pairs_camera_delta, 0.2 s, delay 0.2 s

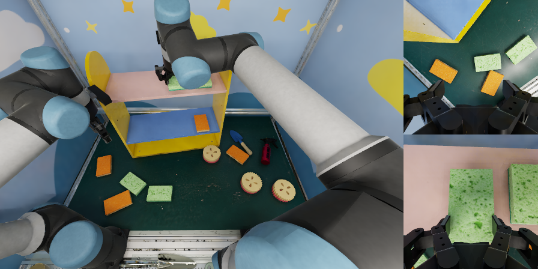R -96 -205 615, -12 22 97, 98 -16 15, 58. L -375 -1 602, -2 62 79, 77 51 -39, 85. Camera 800, 2 -63 -78

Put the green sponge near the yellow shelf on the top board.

R: position x=+1 y=-14 z=+37 rotation rx=-2.0 ry=+1.9 rz=+1.6 grip=-33 | L: position x=+0 y=+0 z=+0
